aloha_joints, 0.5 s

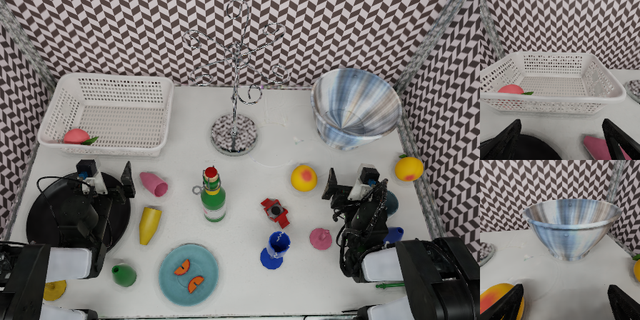R joints 4 91 11 72 11 3, 362 -312 107, 98 -12 -16, -13 -99 -2, 95. L joints -1 90 14 69 0 -1, 378 301 121, 99 -1 -13, -1 -100 2, 95. Camera -12 4 851, 49 -4 -87, -2 -100 3
[-0.017, 1.571, 0.246, 1.210, -0.007, -0.015, 1.00, 0.066, 1.592, 0.187, 1.254, 0.187, 0.060, 1.00]

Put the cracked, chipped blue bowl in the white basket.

[-0.044, 1.141, 0.248, 0.767, 0.068, 0.005, 0.74, 0.059, 1.238, 0.286, 0.793, 0.174, 0.054, 0.85]
